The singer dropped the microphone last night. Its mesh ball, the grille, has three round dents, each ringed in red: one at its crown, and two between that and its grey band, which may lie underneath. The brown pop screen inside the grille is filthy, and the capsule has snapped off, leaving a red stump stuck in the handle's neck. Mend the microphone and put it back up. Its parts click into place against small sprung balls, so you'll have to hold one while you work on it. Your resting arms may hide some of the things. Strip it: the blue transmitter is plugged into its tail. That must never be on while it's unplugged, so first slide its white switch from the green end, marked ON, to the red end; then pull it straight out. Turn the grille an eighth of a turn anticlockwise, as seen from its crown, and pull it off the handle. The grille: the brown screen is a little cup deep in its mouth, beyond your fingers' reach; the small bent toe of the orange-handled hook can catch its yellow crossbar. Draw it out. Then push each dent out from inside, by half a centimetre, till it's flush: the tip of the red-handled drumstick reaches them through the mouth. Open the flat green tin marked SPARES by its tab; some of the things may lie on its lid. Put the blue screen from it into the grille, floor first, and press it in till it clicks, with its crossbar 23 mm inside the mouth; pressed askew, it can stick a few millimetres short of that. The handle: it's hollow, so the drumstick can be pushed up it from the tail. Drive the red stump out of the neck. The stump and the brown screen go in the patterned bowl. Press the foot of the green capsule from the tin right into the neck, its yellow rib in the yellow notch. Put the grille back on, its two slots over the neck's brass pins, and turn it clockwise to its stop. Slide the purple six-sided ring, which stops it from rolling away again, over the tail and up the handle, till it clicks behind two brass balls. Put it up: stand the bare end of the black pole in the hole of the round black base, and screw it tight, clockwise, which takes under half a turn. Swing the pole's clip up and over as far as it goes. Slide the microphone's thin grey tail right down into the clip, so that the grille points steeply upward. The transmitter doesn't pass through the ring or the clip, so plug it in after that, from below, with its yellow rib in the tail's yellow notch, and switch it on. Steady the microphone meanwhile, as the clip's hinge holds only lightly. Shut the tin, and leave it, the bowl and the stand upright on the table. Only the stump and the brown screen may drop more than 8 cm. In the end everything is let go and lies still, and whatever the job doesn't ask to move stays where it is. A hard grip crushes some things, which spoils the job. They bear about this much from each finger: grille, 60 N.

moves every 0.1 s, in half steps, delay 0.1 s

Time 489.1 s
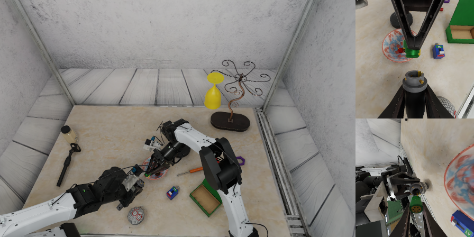C549 R470693343431547445537588528023 L462703335549574547569501428032

hold
hold
L498504499
L498504499
L498504499
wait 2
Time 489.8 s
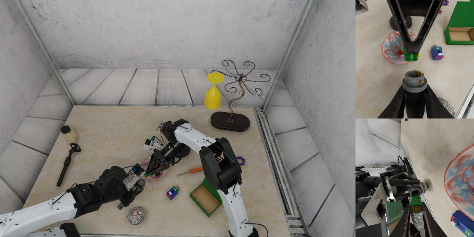C549 R470693343431547445538588528023 L462703335549573547569501427032

R501500498 L501498504502498499490
R499500496 L504496509504498499490
R499500496 L506494514507498498490
L508494517509498498490
L509490519509498498490
L508488521511498499490
L505490518509498498490
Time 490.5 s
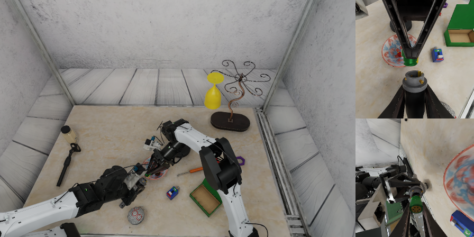C549 R470693344431547445538588528023 L464703336550572548568501427032

L504488514509498498490
L503490511506498500490
L502492509
R500496500 L500494508
R500494500 L498494508
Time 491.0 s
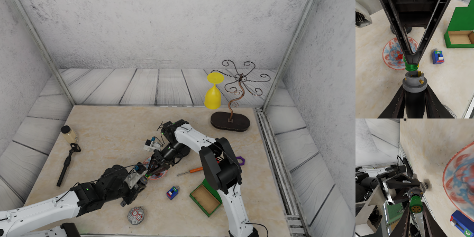C549 R471694343431547445538588528023 L464702338551571549568503427032

R500494500 L498494506
R500496500 L498496506
R500496500 L501496504
R500496500
R500496500
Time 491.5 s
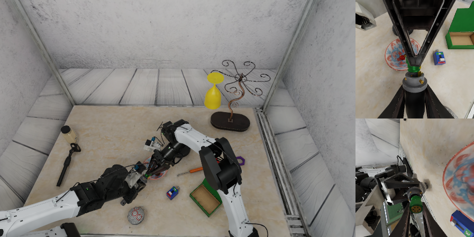C549 R471694343431547445538588528023 L464702338550570551569504427032

R500496500
hold
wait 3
L499502502
L497502503
L501500504
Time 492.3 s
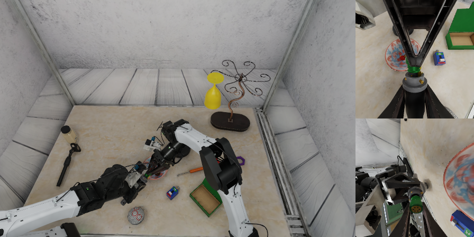C549 R471693343431547445538588528023 L464702339550570551568504427032

L504496507
L508494509
L507492510
L508494509
L506494508
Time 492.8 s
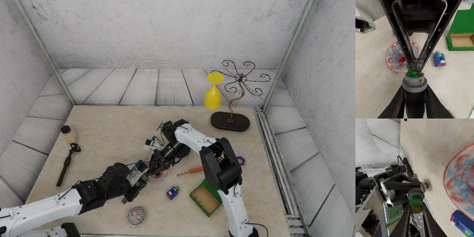C549 R471693343431547446538588528023 L465701340549570551568505427032

L507494506
R497498497 L505492506
R497498497 L503492505
R497498497 L503492503
R497498497 L503492503
R497498497 L503492503
R497498497 L503492505
R497498497 L503492505
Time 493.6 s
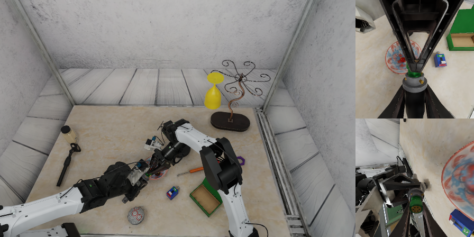C549 R471694344431548446538588528023 L466701341549571551568505427032

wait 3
L501498502
L503498503
R499502498 L510488509504498495490
R497502495498498499500 L513478512506498493490
R498504493 L517474513509498490490
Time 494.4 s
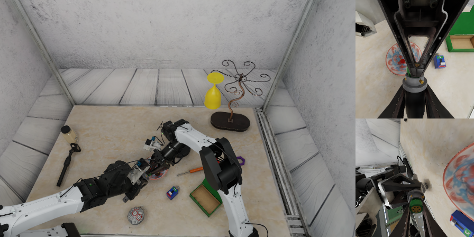C549 R471693343431547446538588528023 L467700341550570551568504427032

R498504493 L514476510507498492490
R498504493 L517472513509500490490
R496506491 L521466514510500486490
R497506489497496497500 L525462516513500485490
R495508488 L526456518513500483490
R496508486 L530452519516500482490
R496508486 L530452519516500482490
R495508488 L530452519516500482490
R496508486 L527452521516500482490
R496508486 L529452521516500482490
R495508488 L527452521516500482490
R495508488 L527452521515500484490
R495508488 L527454521515500484490
R495508488 L527454521515500484490
R495508488 L527454521513500483490
R496506493 L520464516510500486490
R497504495498498499500 L514472515508498488490
R499504498 L511478512507498492490
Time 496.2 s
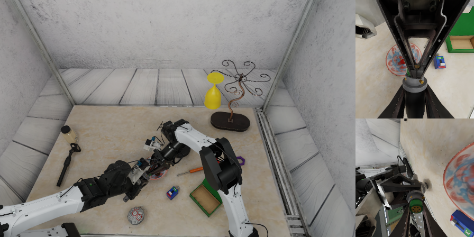C549 R471693343431547445538588528023 L467700341550570551568505427032

R501504498 L510484509504498493490
R500502500 L507488506504500495490
R501502502498500499500 L503494505501498496490
R501502502 L501498502501498498490
R503502505498502501500 L498504499498498499490
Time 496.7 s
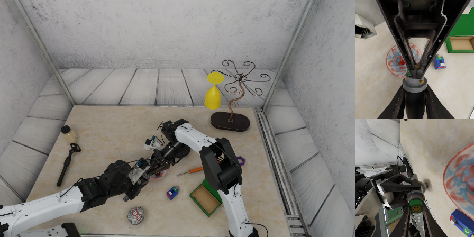C549 R471693343431548446538588529023 L467700341550570551568504427032

R503502505 L498504499
R501502504498502501517 L498504499
R503502505498502501517 L498504499
R503502505498502499512 L498504499
R505504506 L490518491494500507490
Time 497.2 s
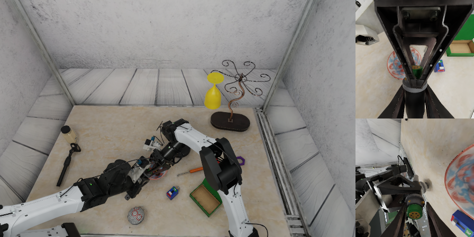C549 R470693343431547445537588528039 L468698342552567553569504427032

R504506507 L488522490494500507490
R504506507 L488520490494500507490
R505506506 L488520490494500507490
R503506505 L488520490494500507490
R501506502 L488520490494500507490
R501506502 L488520490494500507490
R501506502 L490518491494500507490
R501504502 L492516493496500505490
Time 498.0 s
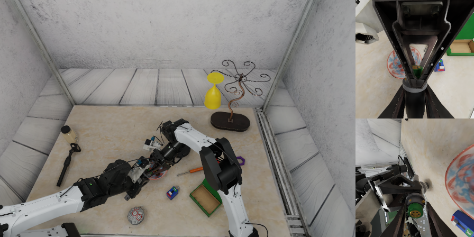C549 R470693343431547445537588528040 L468698342551568552569504427032

R501506502 L493512494
R501504502 L497508497
R501504502 L498504499
R501504502
R501504502
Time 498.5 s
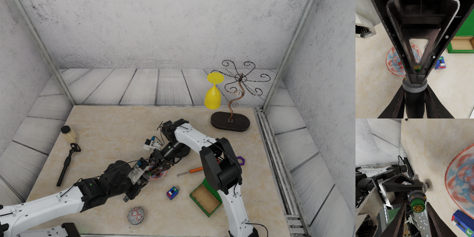C549 R471693343431547445538588528040 L467700341550570551569504427032

R499504502
hold
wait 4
R505494504 L495502496
R512492510 L490506493
R526484512 L479510486
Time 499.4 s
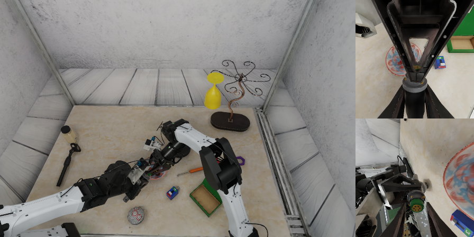C549 R471693343431547445538588527040 L466701341549571551569504427032

R538476511504498501500 L476504483
R556470487512498493500 L484494489
R568468466522496488500 L495492496
R572460448527496485500 L499494502
R575450451534494485505 L501496502
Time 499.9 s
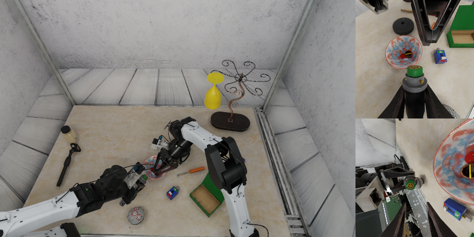C549 R480692343433552447544585529040 L463703338549571551569504428032

R576454460537494486505 L501494502
R584468462534496483500 L501494502
R565482469525496485500 L501494502
R569484470524496482500 L501494502
R576484468527494481500 L501494502
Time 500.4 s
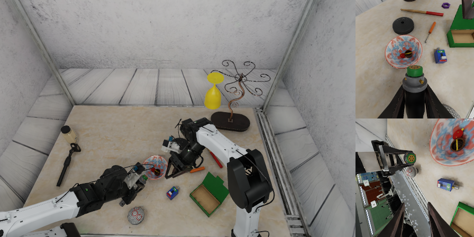C549 R493686336439567457551574544044 L463703338549571551569504428032

R588484463527496479500 L501494502
R596482466528494475505 L501494502
R598486471529494473505 L502494501
R593494475525492472500 L502494501
R597502481524492469500
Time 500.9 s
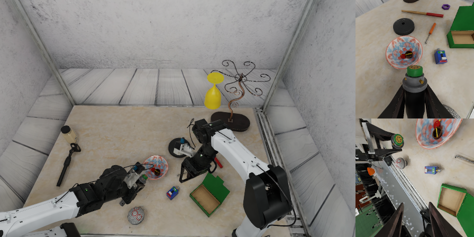C549 R508684333450581469561558554049 L463703338550570551569504428032

R600508488524492467500
R591508489522492469500
R590514499522492467500
R589518509520492466500
R588520513520492468500
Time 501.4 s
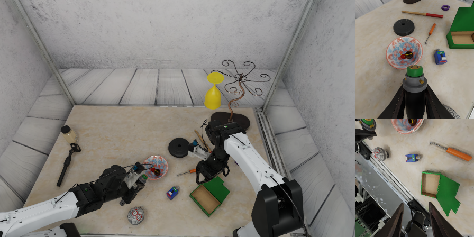C549 R525686333466592480569539561049 L463702338550570551569504428032

R576520518519492472500
R559518519517492476500
R546514520514492481500
R539512518513492485500
R533510516510494488500
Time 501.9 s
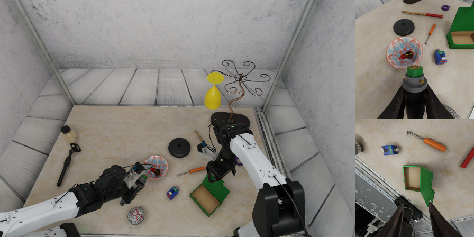C549 R537690338481597487573523564049 L463702338550570551569504428032

R526512512507494490500
R522512509505494491500
R521512506505494491500
R521512506502496492500
R519510506502496492500
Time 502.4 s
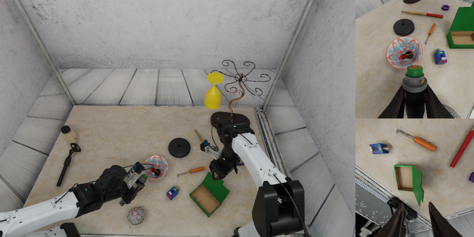C549 R541692341486599491574517566049 L463702338550570551569504428032

R516508503502496494500
R511506499503496497500
R507502498
R506502495
R506500495
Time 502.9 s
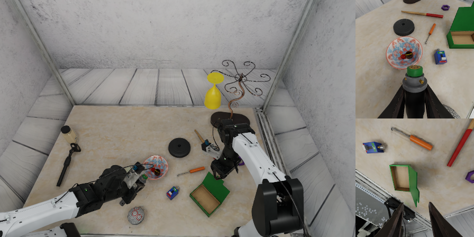C549 R542693342488599491574515566049 L463702338550570551569504428032

R504500495
R504500495
R503498497
R501496498
R500494500
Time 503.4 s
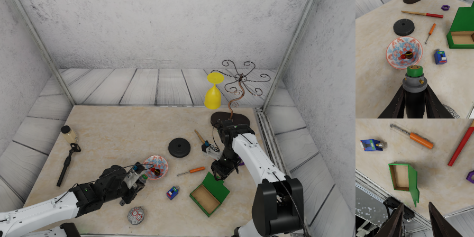C549 R543694341489599491573515567049 L463702338550570551569504428032

R500494500
hold
hold
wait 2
R497514495501504496500
R496530491504506493500
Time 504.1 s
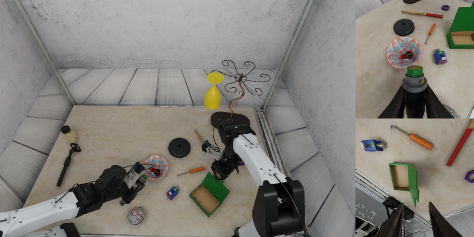C549 R543693341489599492573514567049 L463702338550570551569504428032

R495540490504508493500
R493542496506506493500
R492538506505506497500
R493536508505506497500
R493534510504504499500
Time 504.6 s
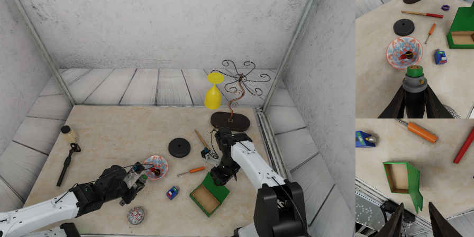C549 R543700338492599492575511566049 L463702338550570551569504428032

R491536508
R492526506
R492518506
R481502494
R468492480
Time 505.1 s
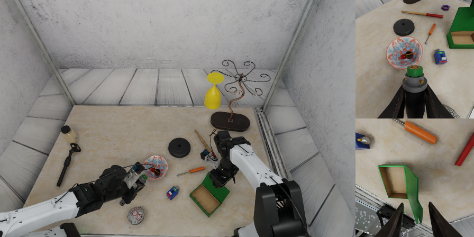C549 R543704339492600495575509565049 L463702338550570551569504428032

R459486469
R459482461
R460486457496508499500
R460492453494508498500
R460502453494508498500
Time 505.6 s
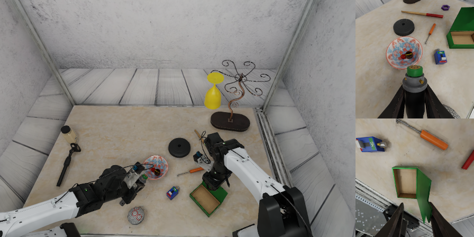C549 R534701334492600497573508567049 L463702338550570551569504428032

R460508453494510498500
R461518455494510498500
R459522461496510499500
R460530467498510499500
R460534472499510502500
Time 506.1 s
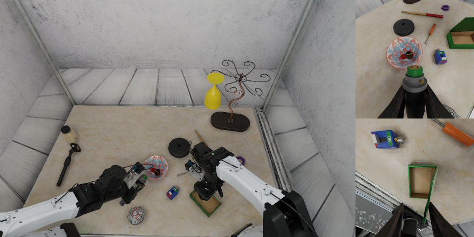C549 R527703325493600495573509567049 L463702338550570551569504428032

R464542479501510502500
R467544484501510502500
R473532494501508502500
R477530500501508502500
R481532501501508502500
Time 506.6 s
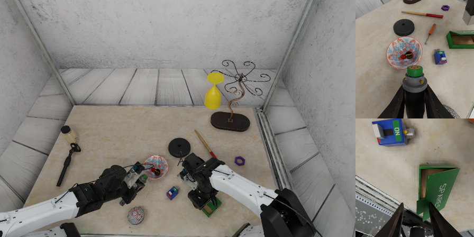C549 R522709321493600495575508566049 L463702339550570551569504428032

R485538495
R485534495
R485530500
R487528500
R492530500
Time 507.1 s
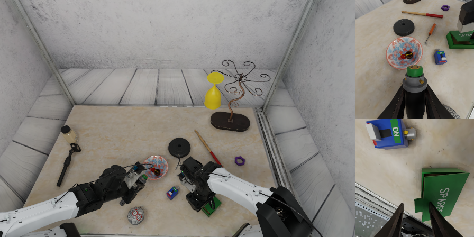C549 R520714320492600496576508565049 L463702338550570551569504428032

R492530498
R492526500
R492518500
R492514498
R495512496
